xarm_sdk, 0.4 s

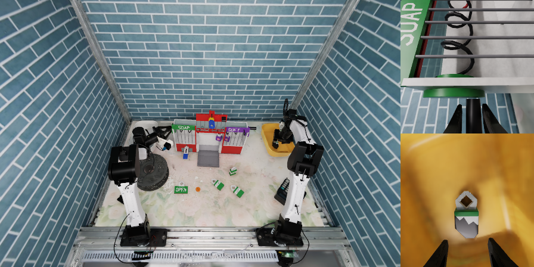R 509 -440 64, 21 -6 -98, -26 -97 1, 48. L 518 227 164, 61 -79 -2, -3 0 -100, 25. Camera -126 60 893, 64 -1 -77, 0 -100 1
right.set_servo_cartesian([508.5, -440.0, 63.7, 179.6, -12.4, -15.0])
right.set_gripper_position(439)
left.set_servo_cartesian([517.6, 227.3, 164.1, -91.2, -1.2, -142.4])
left.set_gripper_position(228)

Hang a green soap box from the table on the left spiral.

right.set_servo_cartesian([471.0, -414.6, 138.0, 179.3, -19.4, -8.6])
right.set_gripper_position(625)
left.set_servo_cartesian([517.6, 227.3, 164.2, -91.2, -1.1, -142.4])
left.set_gripper_position(226)
